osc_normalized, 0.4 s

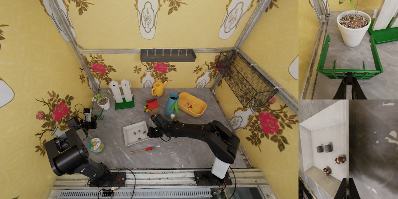R 255 66 41, 13 59 -80, 22 -80 -56, 3. L 370 470 78, 85 -7 -52, -9 -100 0, 7. Camera -59 61 802, 64 0 -77, -1 -100 -1

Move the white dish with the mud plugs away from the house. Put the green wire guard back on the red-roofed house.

[-0.140, -0.296, 0.068, 0.006, -0.011, -0.101, 1.00, -0.233, -0.123, 0.071, -0.032, 0.216, -0.104, 1.00]
